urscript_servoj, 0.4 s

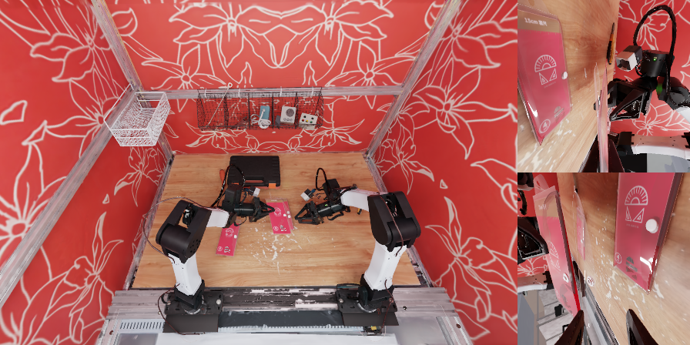R joints 11 110 61 -39 -61 5, 290 -103 77, -13 87 -48, 5 -48 -88, 42. L joints -23 106 45 28 56 -63, 317 18 107, 12 -95 -30, 6 -29 95, 8. Camera -131 61 897, 64 1 -77, -1 -100 -2
servoj([0.1871, 1.9276, 1.0687, -0.6721, -1.0680, 0.0884]) # right
rq_move(141) # right
servoj([-0.4062, 1.8521, 0.7859, 0.4909, 0.9700, -1.1001]) # left
rq_move(234) # left

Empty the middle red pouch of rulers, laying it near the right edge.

servoj([0.3307, 1.6323, 1.0932, -0.8893, -0.7071, 0.2525]) # right
rq_move(14) # right
servoj([-0.4075, 1.8467, 0.7887, 0.4874, 0.9519, -1.1060]) # left
rq_move(255) # left
